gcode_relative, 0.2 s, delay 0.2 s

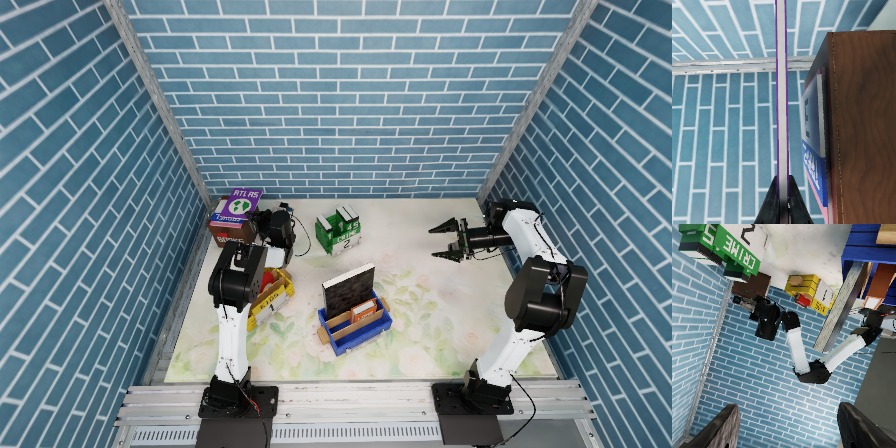R 341 -224 255, 12 93 -35, -94 0 -34, 64. L 527 346 169, 61 80 0, -2 1 -100, 6. Camera -130 60 895, 65 -1 -76, -1 -100 1

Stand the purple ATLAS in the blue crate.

T1 G91 G1 X0.0 Y0.0 Z0.0 A0.0 B0.0 C0.0 S64.1
T2 G91 G1 X0.3 Y-0.1 Z-0.3 A0.0 B0.0 C0.0 S0.0
